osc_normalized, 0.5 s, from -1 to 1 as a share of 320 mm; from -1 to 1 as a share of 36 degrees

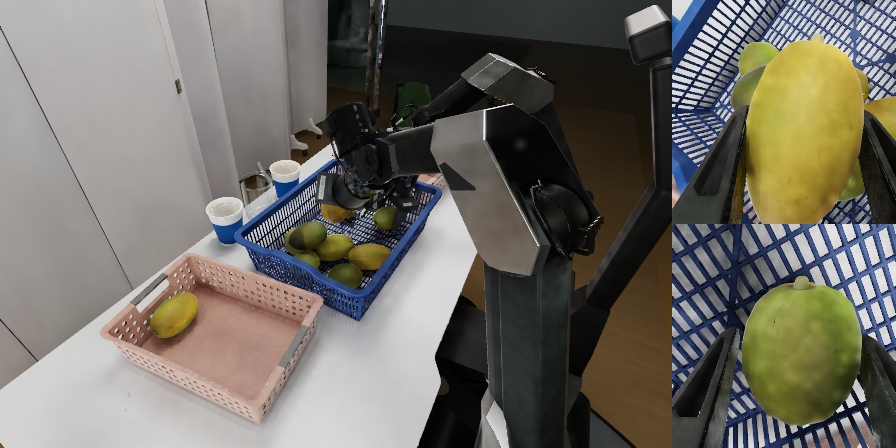R 360 -115 29, 21 13 -97, 85 -52 11, 59. L 394 69 177, 55 -43 -72, -78 -57 -27, 56. Camera 117 553 561, 39 -68 -62, -87 -50 0

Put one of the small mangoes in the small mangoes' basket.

[0.000, 0.006, 0.052, -0.001, 0.000, -0.005, -0.02, 0.000, 0.000, 0.000, 0.000, 0.000, 0.000, 0.04]
